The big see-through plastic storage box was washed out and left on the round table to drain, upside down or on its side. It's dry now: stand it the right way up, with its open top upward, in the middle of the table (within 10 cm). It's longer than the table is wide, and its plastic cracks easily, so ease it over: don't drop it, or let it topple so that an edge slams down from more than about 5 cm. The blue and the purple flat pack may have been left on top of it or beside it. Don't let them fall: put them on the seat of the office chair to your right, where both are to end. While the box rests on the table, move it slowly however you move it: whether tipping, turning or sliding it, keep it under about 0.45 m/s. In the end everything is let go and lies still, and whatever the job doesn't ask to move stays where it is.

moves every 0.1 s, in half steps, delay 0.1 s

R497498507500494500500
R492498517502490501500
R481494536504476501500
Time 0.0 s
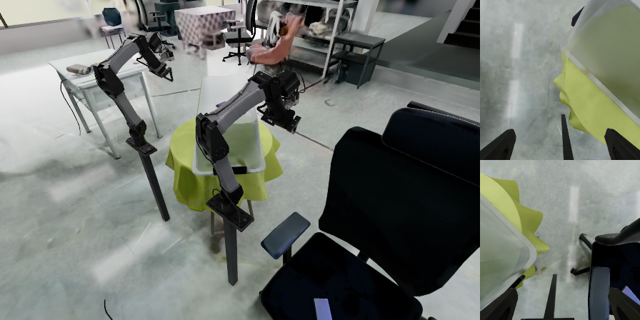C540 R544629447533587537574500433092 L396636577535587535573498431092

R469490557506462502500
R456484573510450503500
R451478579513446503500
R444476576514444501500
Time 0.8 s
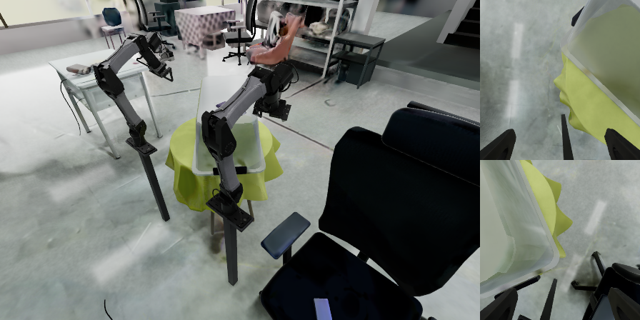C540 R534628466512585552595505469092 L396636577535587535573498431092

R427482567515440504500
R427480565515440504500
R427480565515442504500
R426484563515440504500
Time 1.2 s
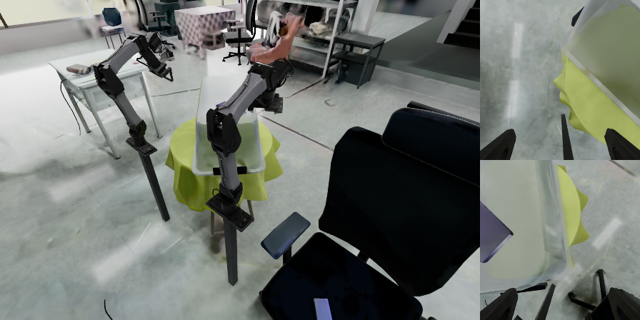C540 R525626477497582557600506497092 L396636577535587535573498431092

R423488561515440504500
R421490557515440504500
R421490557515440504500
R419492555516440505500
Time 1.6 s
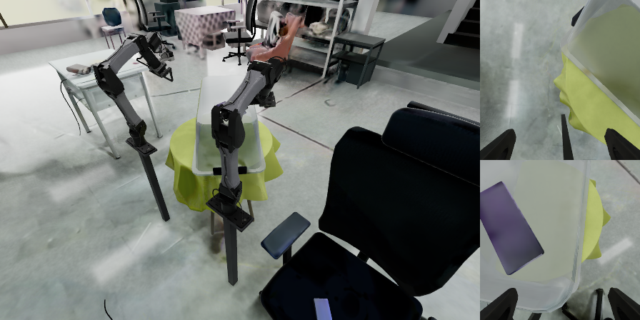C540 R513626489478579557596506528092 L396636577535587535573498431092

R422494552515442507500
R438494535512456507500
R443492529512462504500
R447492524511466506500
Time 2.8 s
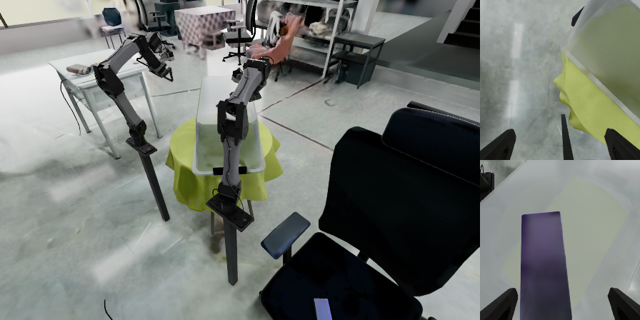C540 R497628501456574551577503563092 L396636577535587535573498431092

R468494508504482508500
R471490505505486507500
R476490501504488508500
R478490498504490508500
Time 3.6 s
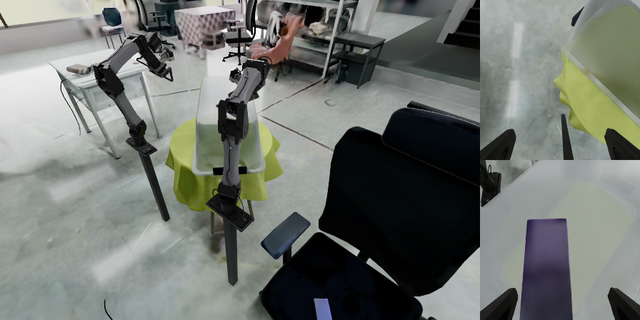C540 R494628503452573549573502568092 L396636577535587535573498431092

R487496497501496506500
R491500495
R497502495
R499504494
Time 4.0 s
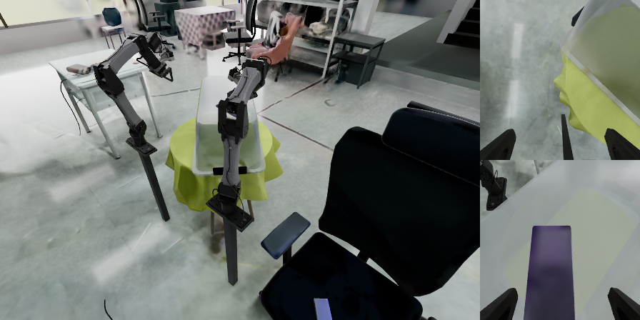C540 R493627503450571549572502569092 L396636577535587535573498431092

R501504496
R500504497
R501504498
hold
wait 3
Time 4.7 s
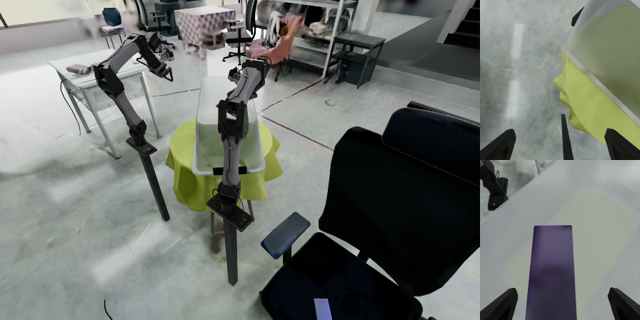C540 R493628503449571549572503570092 L396636577535587535573498431092

hold
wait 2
R497502500
R492506501
R489508501
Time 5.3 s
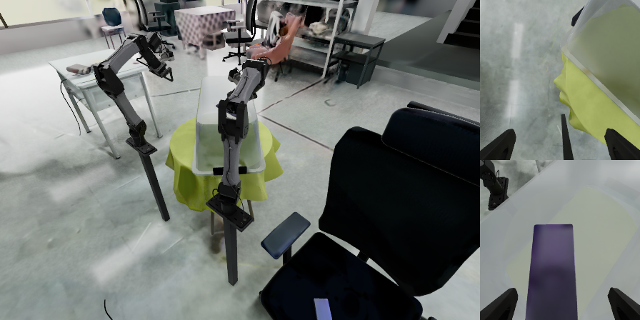C540 R492629503449571548572505570092 L396636577535587535573498431092

R489500504
R491490505507500495500
R492484507509502495500
R489488507509502495500
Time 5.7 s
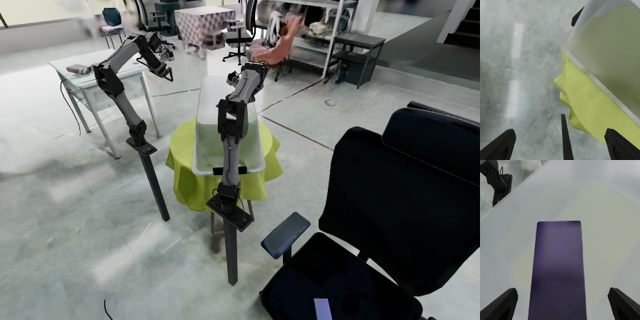C540 R490632503447572544570508571092 L396636577535587535573498431092

R493488505509504495500
R494488508509504495500
R495490509509504495500
R494492511509504495500
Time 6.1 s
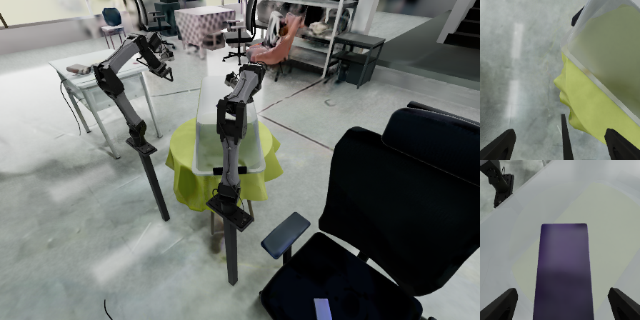C540 R488633503446572544570509571092 L396636577535587535573498431092

R497490510508504493500
R498490512511504493500
R500492510511504493500
R500498510509504495500
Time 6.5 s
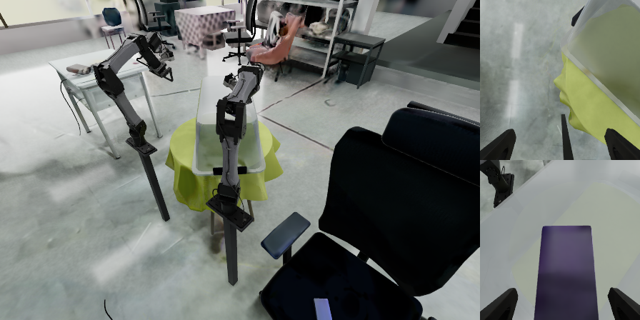C540 R486635503446572543570509571092 L396636577535587535573498431092

R501492511511504493500
R500492513511504493500
R500492513511504493500
R500494513509504495500
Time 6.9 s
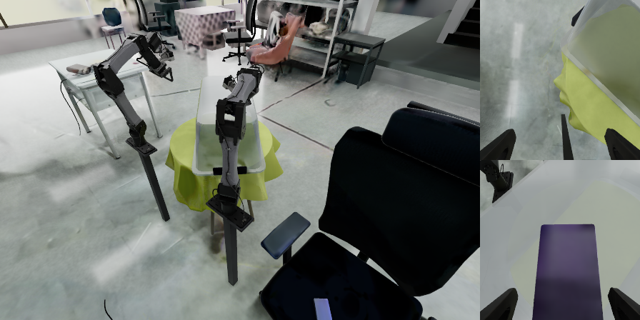C540 R485637504447572544570508571092 L396636577535587535573498431092

R501494511509504495500
R502500510507506495500
R502504510507504495500
R501510511504504495500
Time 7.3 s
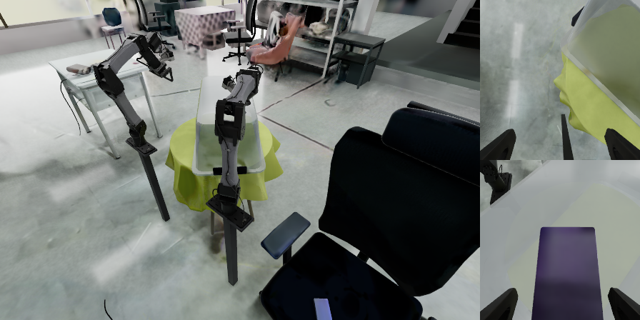C540 R485637504447571546570506571092 L396636577535587535573498431092

R501510511503504497500
R500500500500500500500
R500500500
hold
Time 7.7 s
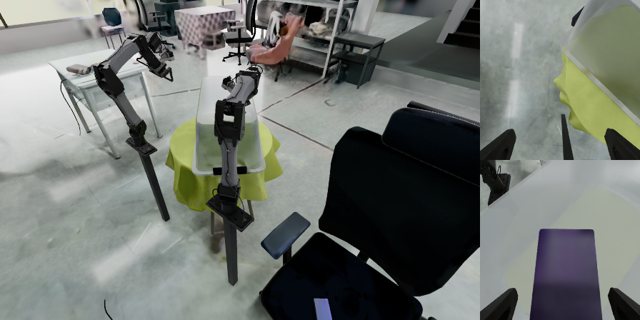C540 R485637505447571547570504572092 L396636577535587535573498431092

hold
R502500501500500500460
R502500501500500500460
R502500501500500500467
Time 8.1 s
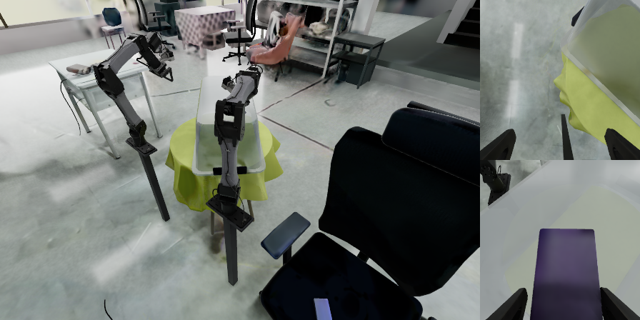C540 R485638505447571547570505572063 L396636577535587535573498431092

R500500503500500500477
R500498503500500500477
R500498503500500500477
hold
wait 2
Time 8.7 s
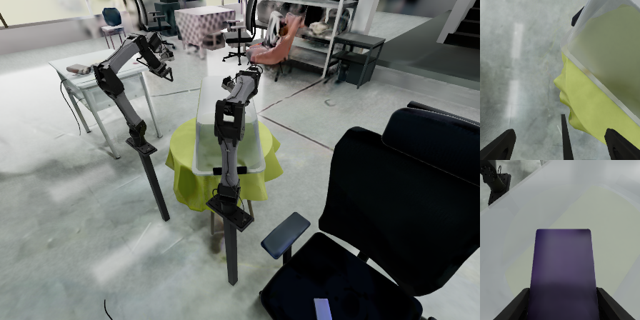C540 R485638505447571547570505572064 L396636577535587535573498431092

hold
R500488503
R502476504
R515450497501506498490
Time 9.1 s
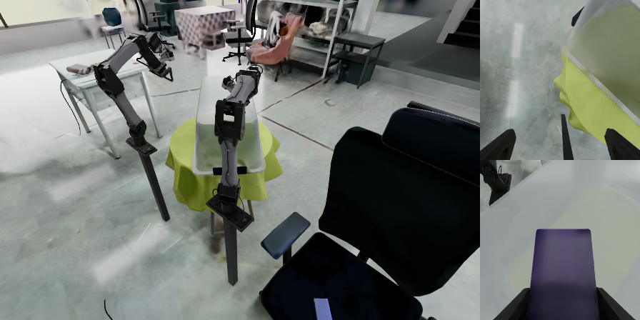C540 R485637505447571546569506572064 L396636577535587535573498431092

R529426490503512500490
R553434473501524498490
R572456458497534500490
R576482454493536502490
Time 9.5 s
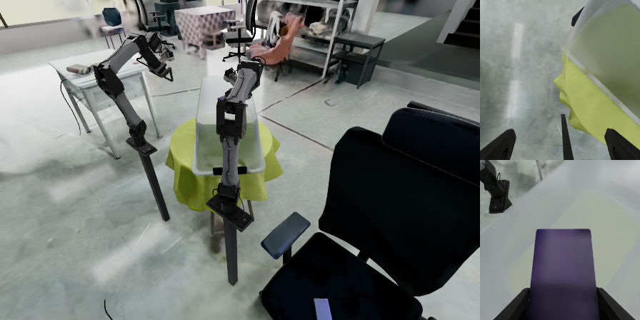C540 R491629504451571549575506566064 L396636577535587535573498431092

R574482444496538499490
R569478437498540499490
R560476438501536498490
R560478438501538498490
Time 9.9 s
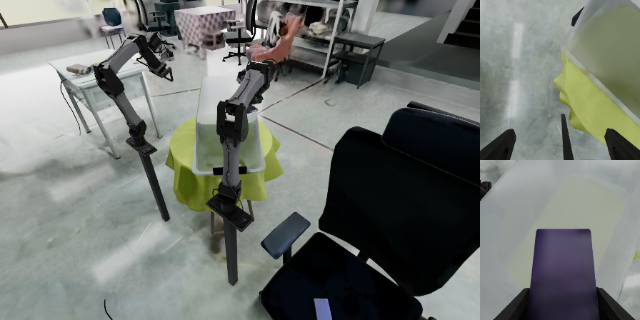C540 R504628496460574555586509550064 L396636577535587535573498431092

R563486438501540498490
R554490443500536497490
R555492439501538496490
R554492436503540497490
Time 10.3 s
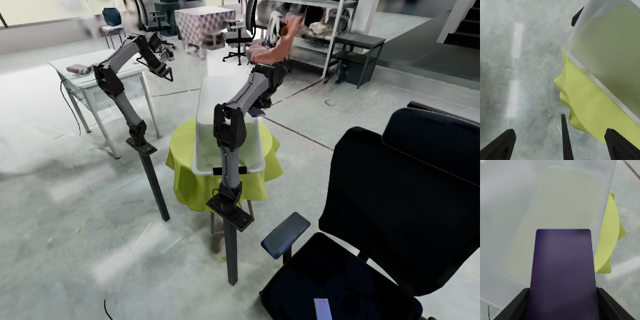C540 R514629488470575559594511533064 L396636577535587535573498431092

R548494441503536497490
R549492439504540495490
R549496437504542495490
R544496446505536494490
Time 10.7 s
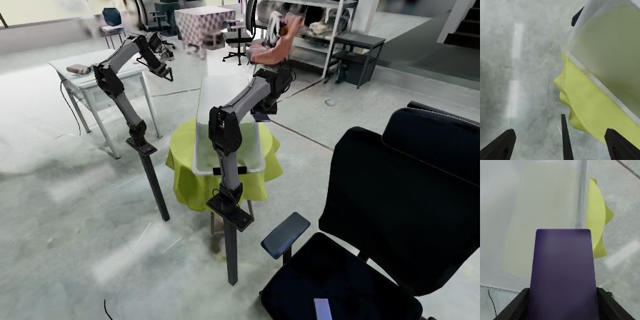C540 R521631477480577561598515514064 L396636577535587535573498431092

R548496444505540491490
R548500441505542491490
R542502449505536491490
R547504445505538491490
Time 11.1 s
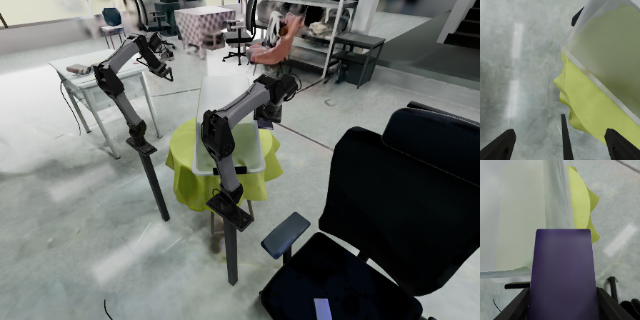C540 R528633466491578562598516494064 L396636577535587535573498431092

R548508444505540491490
R545506451503536490490
R544510448503538490490
R547512445503540487490
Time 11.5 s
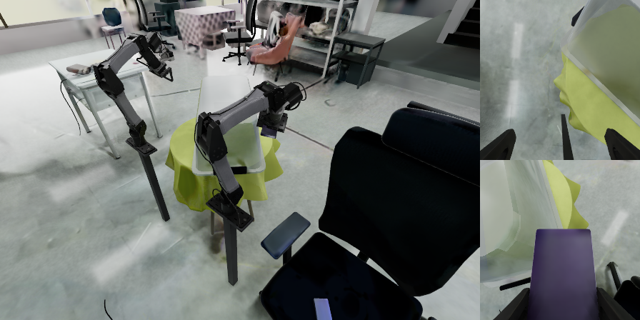C540 R533636458501579561596517477064 L396636577535587535573498431092

R542514452503536490490
R547516448502538488490
R550520448500540487490
R547520448500536487490
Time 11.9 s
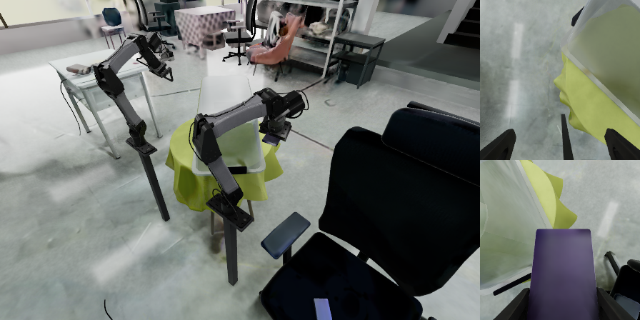C540 R537641450509581559590518461064 L396636577535587535573498431092

R548522447500538487490
R551526443499538486490
R550526445497536487490
R551530443497536487490
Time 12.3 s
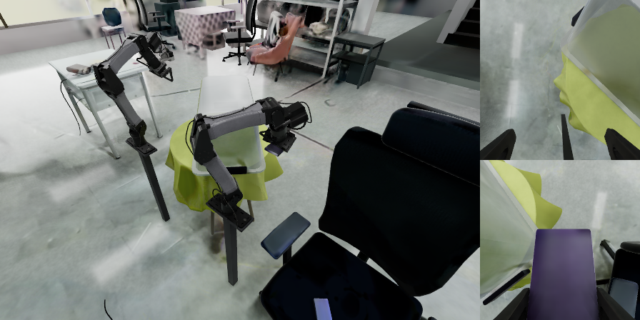C540 R542647441518583554581519444064 L396636577535587535573498431092

R553532440496536486490
R553536438494538488490
R553538438494536488490
R554540436492534488490
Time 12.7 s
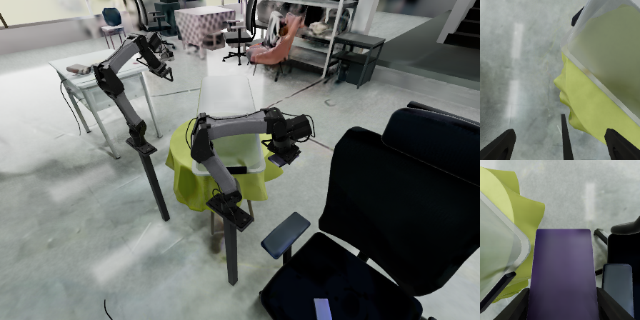C540 R548656430525585546568519429064 L396636577535587535573498431092

R556546434492534488490
R547532451492526488490
R546538450492524491490
R547546445491524492490
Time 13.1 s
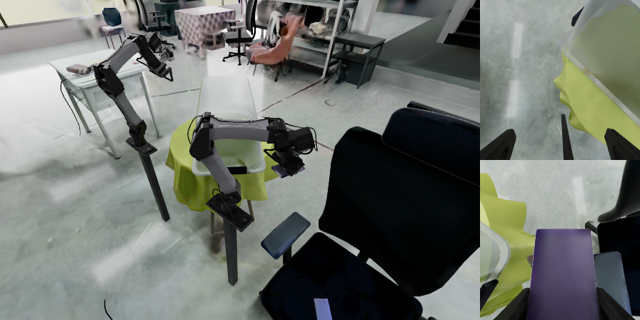C540 R551662423529587540559517421064 L396636577535587535573498431092

R548558434491528495490
R543546447492524494490
R543544447491522492490
R545546444489522491490
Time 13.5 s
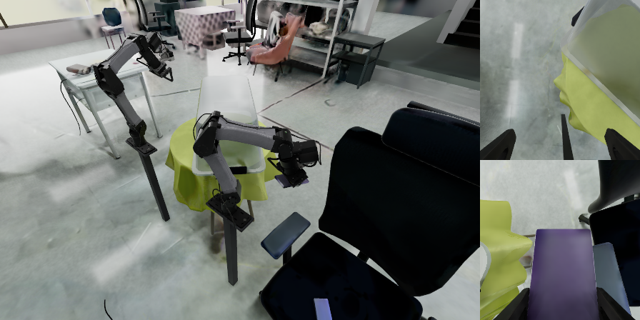C540 R555672414530589534548517414064 L396636577535587535573498431092

R547558432488526496490
R538548443489522494490
R542544442488522493490
R546542437488522490490
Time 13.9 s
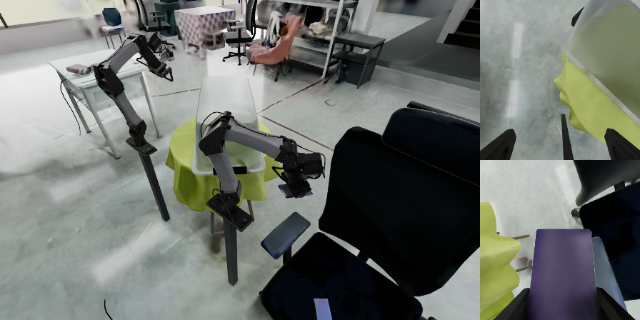C540 R559680408529591529540516410064 L396636577535587535573498431092

R549552427488526493490
R540544437488522493490
R543540437489522491490
R548538434489524488490
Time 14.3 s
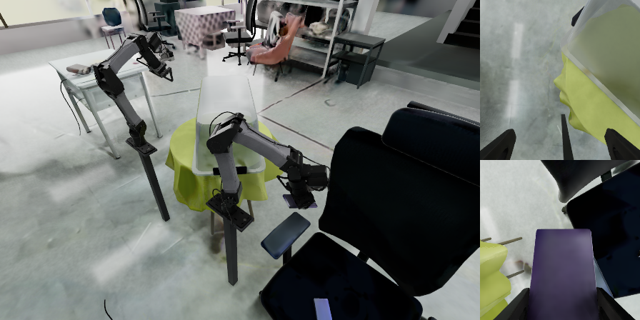C540 R563687399530593524531514406064 L396636577535587535573498431092

R554544423488528490490
R546534434488524490490
R550530435486524489490
R557528430486524486490
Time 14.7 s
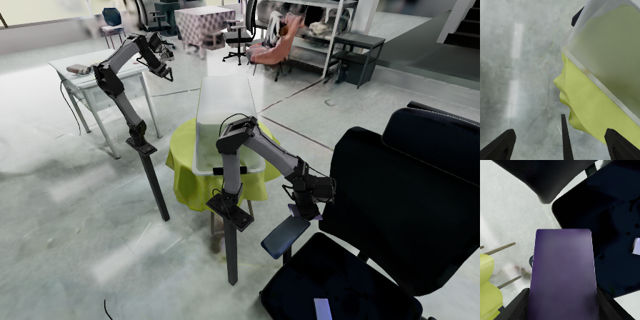C540 R568695391531593518520512403064 L396636577535587535573498431092

R565534419486528486490
R558520428487524484490
R569508424485524480490
R579504422485524477490
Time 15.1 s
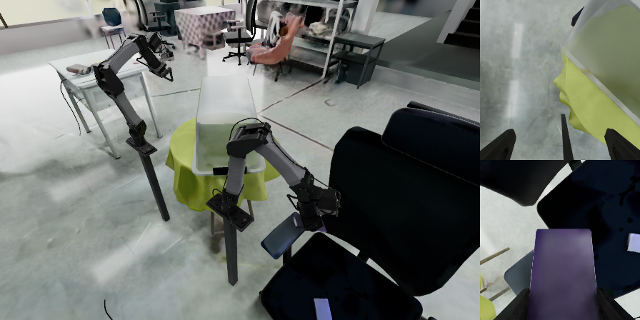C540 R572703383531594513511511401064 L396636577535587535573498431092

R586514413484526479490
R570510426485522480490
R569508424485522480490
R573506423485524480490
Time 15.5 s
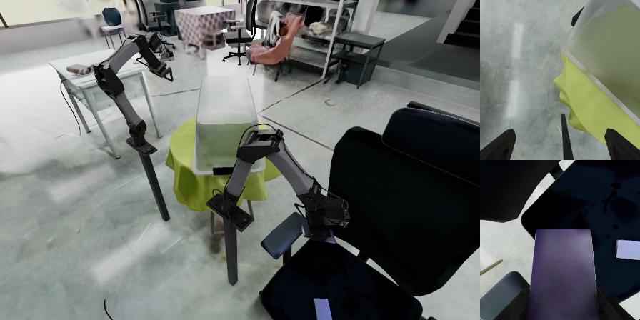C540 R580709375535593508503508400064 L396636577535587535573498431092

R585512411485526477490
R570506423485522480490
R567508423484522479490
R571508421485524477490
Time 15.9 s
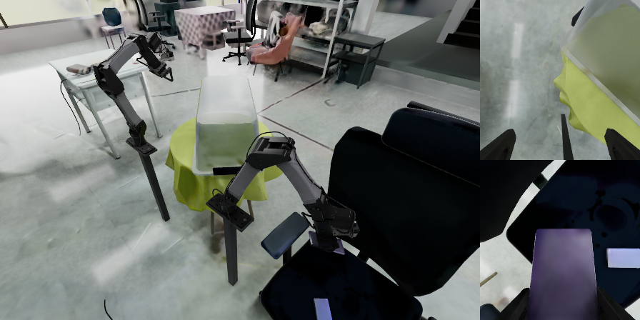C540 R587713368538593504495506400064 L396636577535587535573498431092

R583514413483526476490
R570506423485522477490
R569506422483524476490
R570508420485524475490
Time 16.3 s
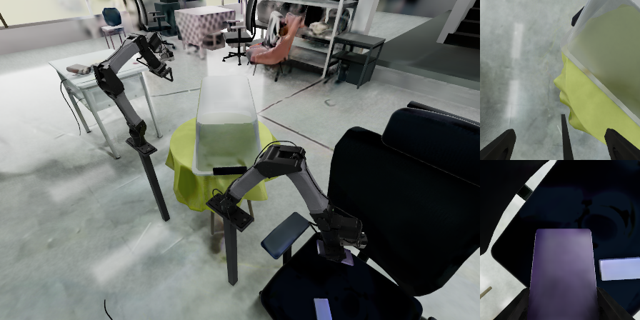C540 R595719361541591499488504401064 L396636577535587535573498431092

R580516410483526473490
R566508422485522477490
R563508419485524475490
R564510418485524475490
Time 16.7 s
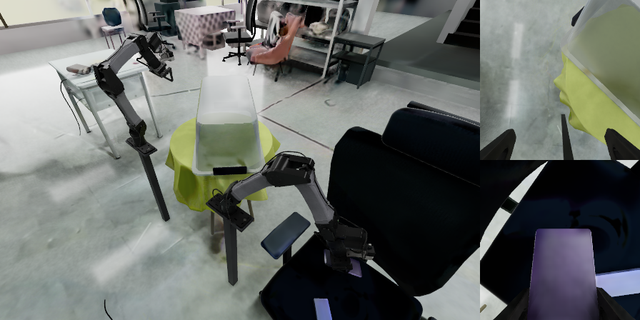C540 R601726354545589494480503402064 L396636577535587535573498431092

R573520410484526472490
R560512420485524475490
R554514420485524475490
R555514419483526473490
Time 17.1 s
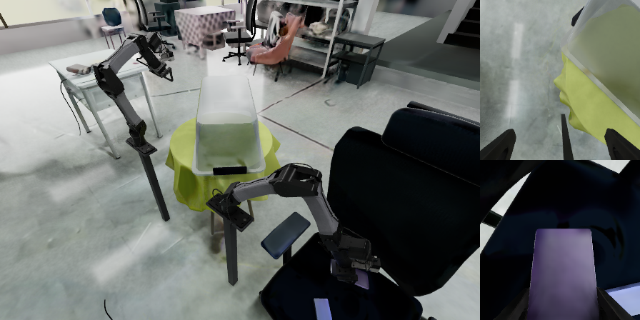C540 R607734346548587489473503404064 L396636577535587535573498431092

R565522411483528471490
R551512421483524473490
R544516420483524473490
R543520419484524472490
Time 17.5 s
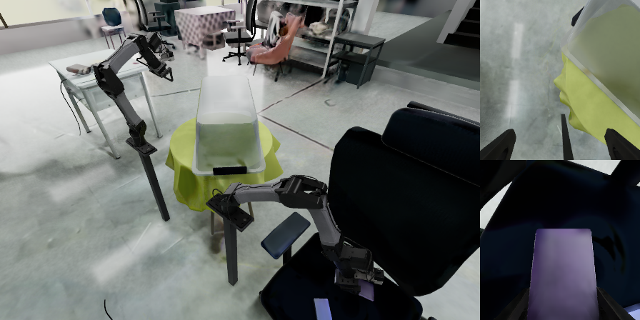C540 R612743340552584484466503406064 L396636577535587535573498431092

R550530412481526469490
R540518425483524473490
R533522431485522475490
R533520437485520475490
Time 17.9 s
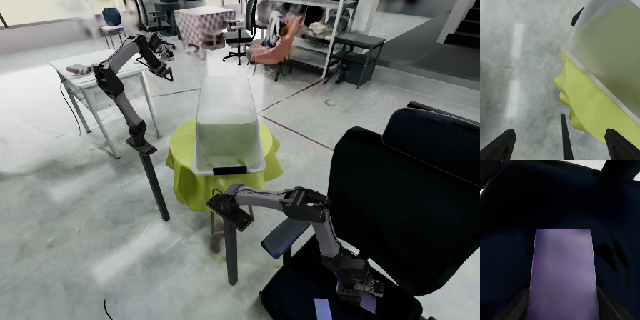C540 R615755334554581479458504409064 L396636577535587535573498431092

R536520436483518473490
R528518440483518476490
R523502446485516480490
R523490449485514480490
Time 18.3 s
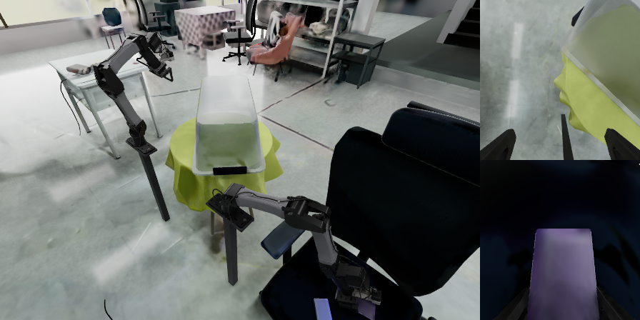C540 R616763331556579476455505411064 L396636577535587535573498431092

R525484453485512480490
R518492458485512483490
R513496462486510486490
R511498465487510487490
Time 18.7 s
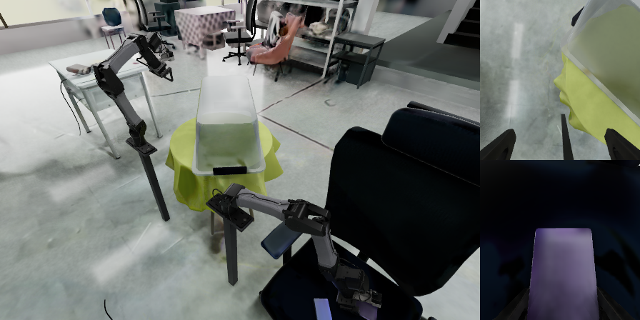C540 R618765329559577474454505411064 L396636577535587535573498431092

R505502468489510488490
R501506470489510491490
R500512472491510492490
R497510472492510494490
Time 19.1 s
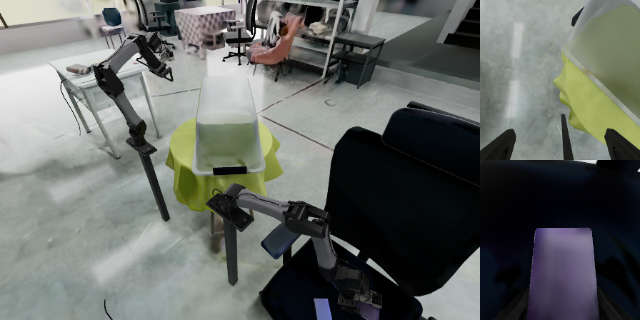C540 R620766328561575473454504411064 L396636577535587535573498431092

R495508475494510495490
R489508478493510497490
R489508478493510497490
R489508478494510498490
R489508478494510498490
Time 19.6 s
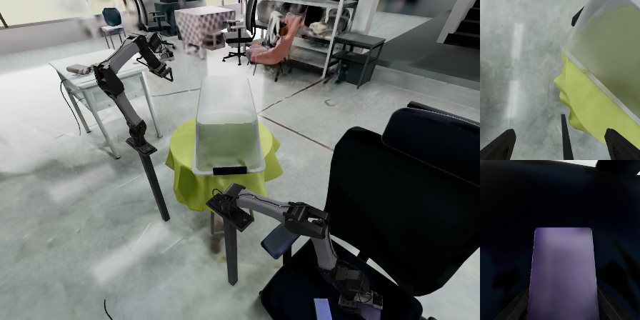C540 R621766328561574472454504411064 L396636577535587535573498431092

R489508481494510498490
R488508483494508498490
R489508486496506499490
R489508488
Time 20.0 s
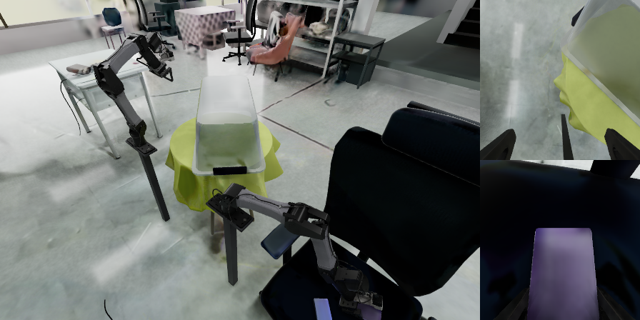C540 R621766327562572470452504412064 L396636577535587535573498431092

R489508488
R488508490
R488508493
R488508493
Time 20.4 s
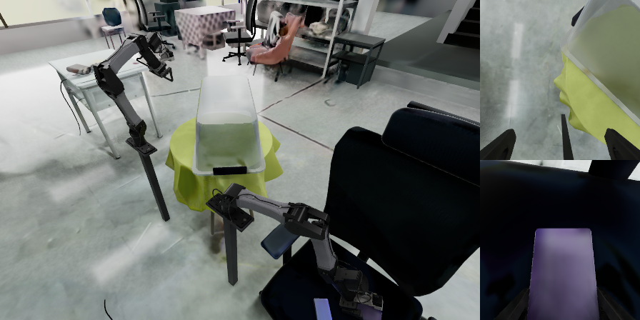C540 R621766326562572469452504412064 L396636577535587535573498431092

R488508493497502503529 L505500504497500497460
R488508493500502503529 L511502509497498495460
R490492497500502503522 L525504520489498488460
R492476507 L536504532485496480460
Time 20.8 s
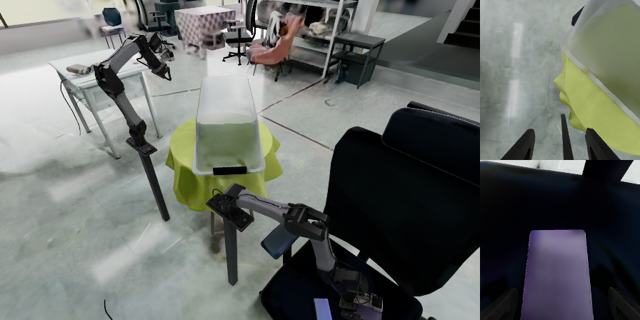C540 R620766324562571466450503414091 L397637577535587534573497431043

R496448520503496505500 L544500538483494476460
R496420527505494507500 L544494538486494473477
R503398528505492507500 L544486535490494471495
R515374535506490505500 L541484536490494471500
